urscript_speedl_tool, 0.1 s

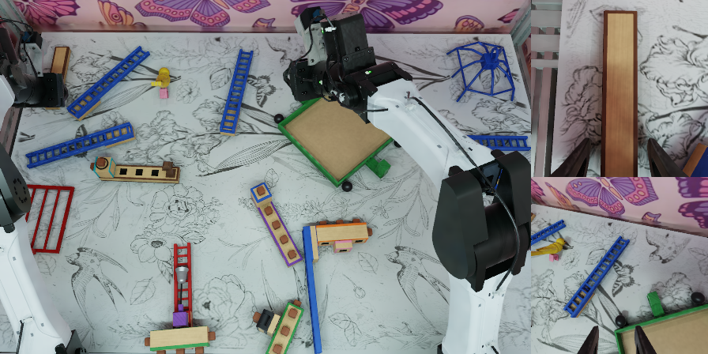R 54 718 521, -46 69 56, 88 26 41, 31. L -466 848 570, 0 87 50, 100 0 2, 54. Camera 866, 0 92 40, 100 0 0

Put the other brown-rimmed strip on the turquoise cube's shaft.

speedl(in_tool([0.000, 0.000, 0.000, 0.00, 0.00, 0.00]), a=5) # right
rq_move(166) # right
speedl(in_tool([0.000, 0.000, 0.000, 0.00, 0.00, 0.00]), a=5) # left
rq_move(114) # left
